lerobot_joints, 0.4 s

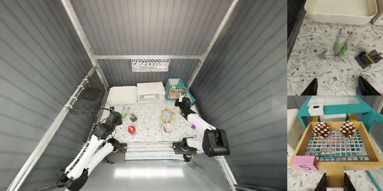R joints 3 72 37 11 8 4, 395 -307 189, 91 -10 -41, -11 -99 0, 26. L joints -29 37 46 -61 -27 -30, 195 284 208, 70 12 -71, 17 -99 0, 61. Camera -115 49 882, 63 0 -77, -1 -100 -1
{"right_j1.pos": 2.6, "right_j2.pos": 72.0, "right_j3.pos": 37.3, "right_j4.pos": 10.6, "right_j5.pos": 8.2, "right_j6.pos": 3.9, "right_grip.pos": 28, "left_j1.pos": -29.0, "left_j2.pos": 36.7, "left_j3.pos": 46.5, "left_j4.pos": -61.2, "left_j5.pos": -26.7, "left_j6.pos": -29.6, "left_grip.pos": 65}

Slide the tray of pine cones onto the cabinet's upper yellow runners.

{"right_j1.pos": -2.2, "right_j2.pos": 77.4, "right_j3.pos": 41.2, "right_j4.pos": 12.2, "right_j5.pos": -0.5, "right_j6.pos": -0.5, "right_grip.pos": 0, "left_j1.pos": -29.0, "left_j2.pos": 36.7, "left_j3.pos": 46.5, "left_j4.pos": -61.2, "left_j5.pos": -26.7, "left_j6.pos": -29.6, "left_grip.pos": 65}
